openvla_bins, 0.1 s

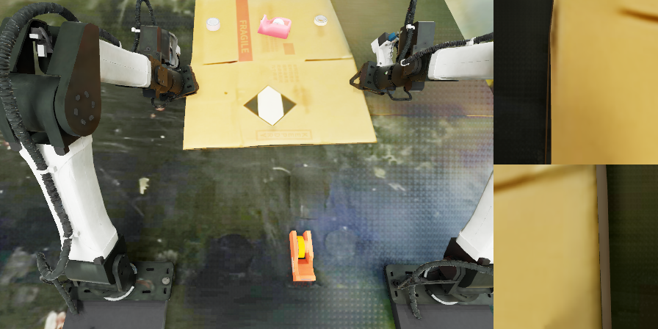R 319 -236 774, -33 -15 93, 93 11 35, 33. L -159 -217 756, 26 -16 95, 94 -21 -29, 34. Camera 596, 2 -46 -89

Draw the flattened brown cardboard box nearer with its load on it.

137 126 129 127 133 132 70 120 128 128 127 123 126 76
